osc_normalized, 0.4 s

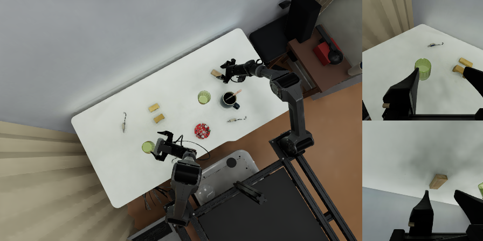R 508 -265 53, 44 37 -82, -64 77 0, 62. L 332 248 129, 64 51 -57, 65 -76 6, 99. Camera 225 162 1258, 13 -7 -99, -50 -87 0

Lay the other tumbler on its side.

[0.000, 0.000, 0.000, 0.000, 0.000, 0.000, -0.25, -0.012, 0.101, -0.055, 0.028, 0.005, 0.103, -0.99]
